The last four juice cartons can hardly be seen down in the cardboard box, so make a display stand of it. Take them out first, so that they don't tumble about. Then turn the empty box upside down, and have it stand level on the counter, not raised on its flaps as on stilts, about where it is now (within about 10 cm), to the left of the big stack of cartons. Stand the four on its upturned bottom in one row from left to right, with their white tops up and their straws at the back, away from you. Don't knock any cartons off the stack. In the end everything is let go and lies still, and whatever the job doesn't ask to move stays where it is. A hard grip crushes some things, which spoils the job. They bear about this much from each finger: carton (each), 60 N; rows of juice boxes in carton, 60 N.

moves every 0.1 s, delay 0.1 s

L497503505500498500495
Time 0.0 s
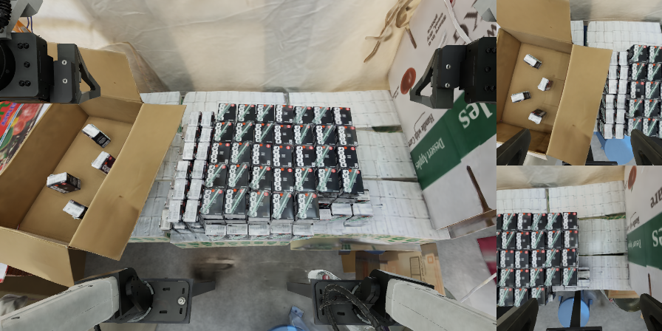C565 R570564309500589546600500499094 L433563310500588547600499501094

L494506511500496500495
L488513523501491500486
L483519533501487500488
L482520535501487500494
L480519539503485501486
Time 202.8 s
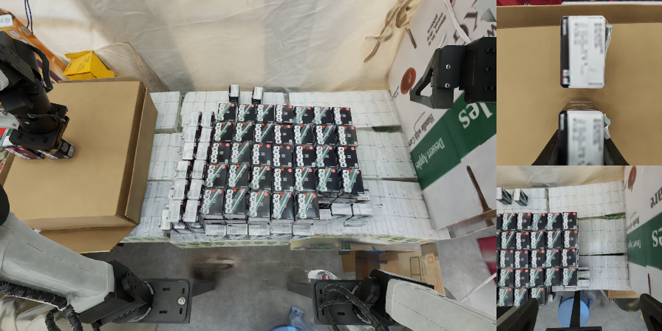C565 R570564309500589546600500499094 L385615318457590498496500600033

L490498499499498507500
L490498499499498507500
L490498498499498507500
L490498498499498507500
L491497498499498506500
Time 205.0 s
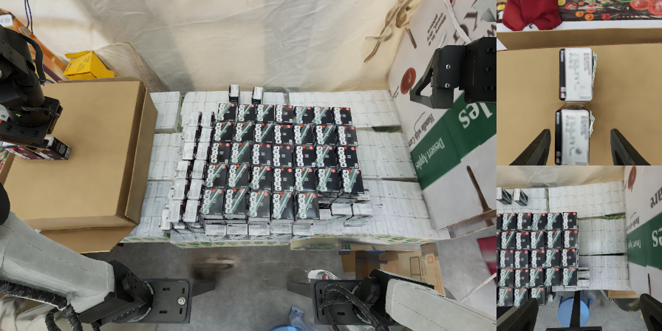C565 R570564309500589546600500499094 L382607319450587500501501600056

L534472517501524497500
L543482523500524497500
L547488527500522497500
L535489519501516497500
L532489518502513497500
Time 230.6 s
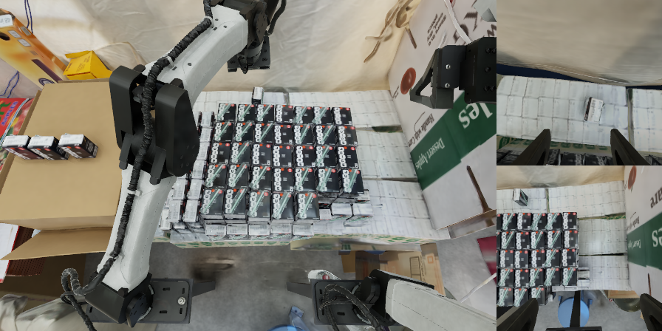C565 R570564309500589546600500499094 L498615382498584554600499506056

L525529504494522500500
L521525504496517498500
L518522500497514498500
L515518498498511497500
L514518500499509497500
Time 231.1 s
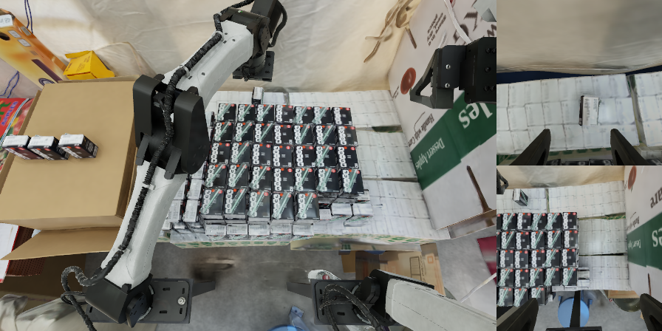C565 R570564309500589546600500499094 L501625382501587548599504490056

L514513503500507496500
L515509506502507495500
L515510506502506494500
L514514505501506495500
L514514504500506495500
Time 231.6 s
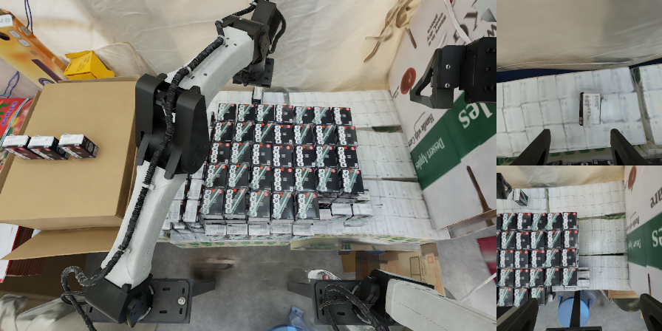C565 R570564309500589546600500499094 L502629382502588547599505488056

L514511505501506495500
L513510505501505495500
L513509505501505495500
L513509504501505495500
L513509504501505495500
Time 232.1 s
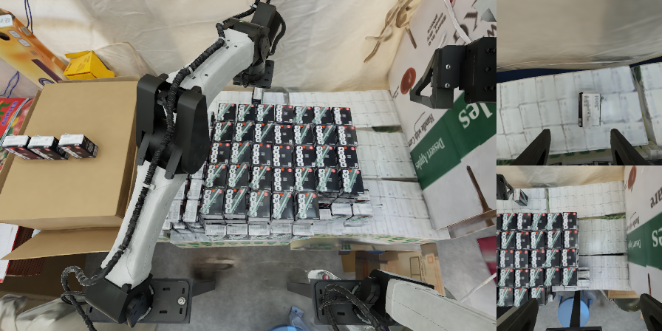C565 R570564309500589546600500499094 L502629382502588547599505487056

L513509504501505495500
L511507503501504495500
L508505502500503497500
L505502501
L503498502
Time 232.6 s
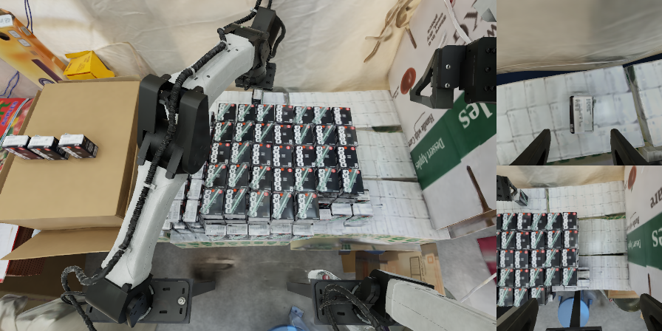C565 R570564309500589546600500499094 L505633382507588546599501483056

L502494503
L501490503
L500491502
L500494501
L500494501
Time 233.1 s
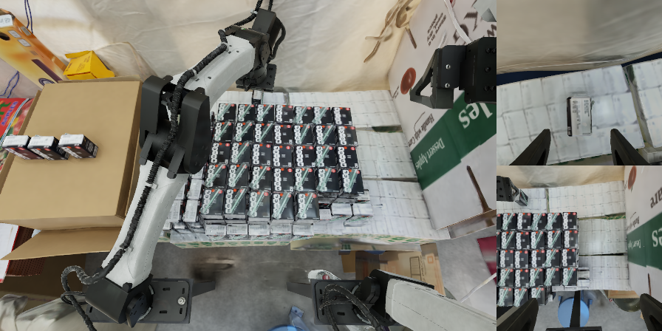C565 R570564309500589546600500499094 L505633383508588547598500482056

L499495500
L498499498
L498501497
L498501497
L498501497
L498501497
L498501497
L498501497
L499501498
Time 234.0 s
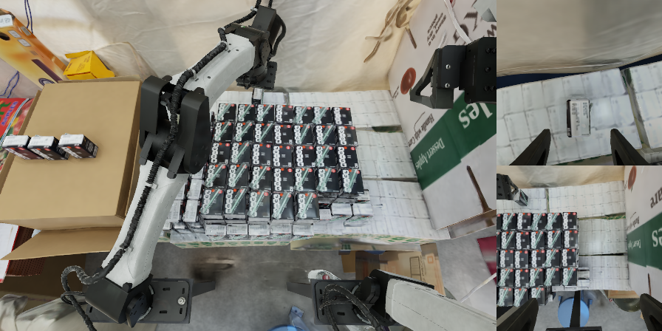C565 R570564309500589546600500499094 L505632383509588547598500482056

hold
L500498500
L500497500
L500497501
L500508502501498499500
L500519502501496499500
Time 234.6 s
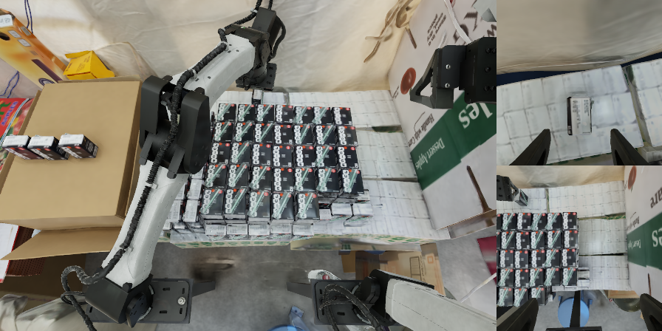C565 R570564309500589546600500499094 L505633382508588546598500482056

L501526504501495499500
L503522508504495498500
L504519512505494498500
L502520509504495499500
L501520509503495499500
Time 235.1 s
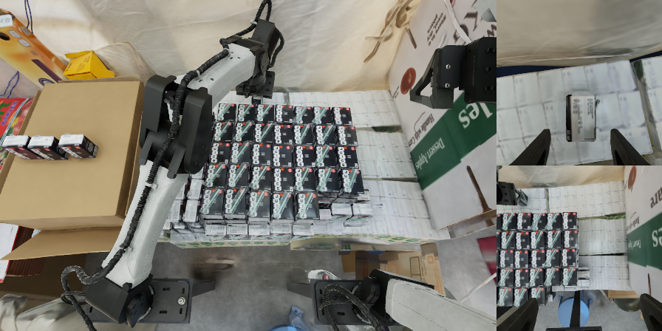C565 R570564309500589546600500499094 L504639382507589546599499486056

L501524507502496500500
L500526506502496500500
L500529505501496501500
L499530504501496501500
L500529505501496501500
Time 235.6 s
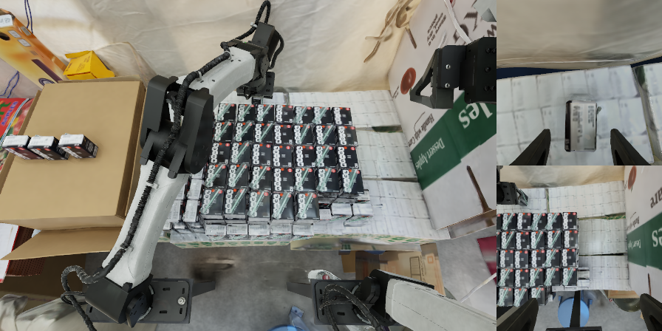C565 R570564309500589546600500499094 L505641383507588547599499488056

L500527505501496501500
L500524504501496501500
L500521504501497501500
L501517505501497501500
L501516505
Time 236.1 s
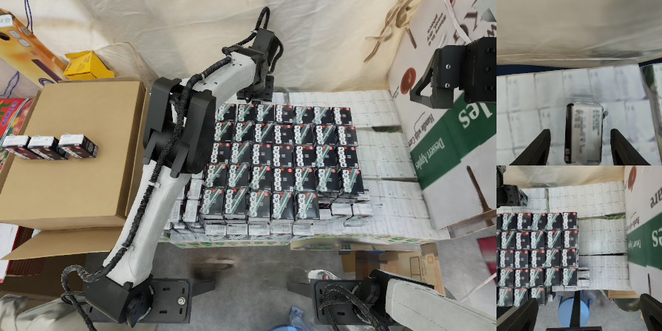C565 R570564309500589546600500499094 L504644383506588547599499490056

L501516504
L501513505
L502508505
L503502505503499499500
L504497505503500499500
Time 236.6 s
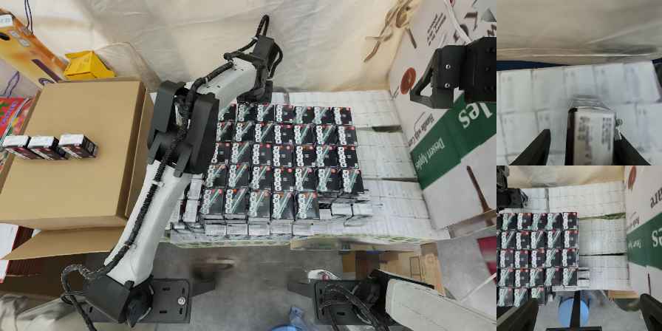C565 R570564309500589546600500499094 L503649383503589546600500492056

L504496503
L502498500
hold
hold
hold
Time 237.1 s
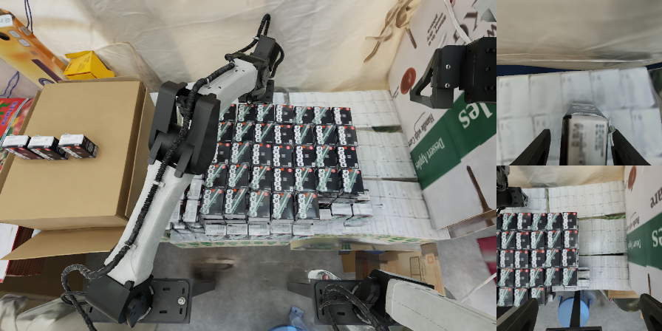C565 R570564309500589546600500499094 L505648385504587548600500492056

hold
hold
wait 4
L500498500
L500497501
L500496501
